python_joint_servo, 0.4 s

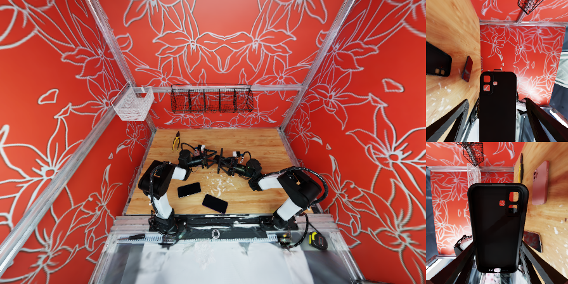R joints 35 94 28 66 -35 90, 283 2 174, 37 93 0, 1 -1 -100, 74. L joints -17 103 36 65 58 -90, 329 43 172, 24 -97 0, 2 0 100, 92. Camera -142 51 867, 65 0 -76, -1 -100 -1
right.servo_j([0.607, 1.645, 0.484, 1.160, -0.610, 1.564])
right.gripper.move(0.074)
left.servo_j([-0.296, 1.791, 0.636, 1.132, 1.005, -1.574])
left.gripper.move(0.092)

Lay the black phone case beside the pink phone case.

right.servo_j([0.610, 1.648, 0.482, 1.153, -0.604, 1.564])
right.gripper.move(0.063)
left.servo_j([-0.395, 1.779, 0.632, 1.115, 0.916, -1.559])
left.gripper.move(0.094)
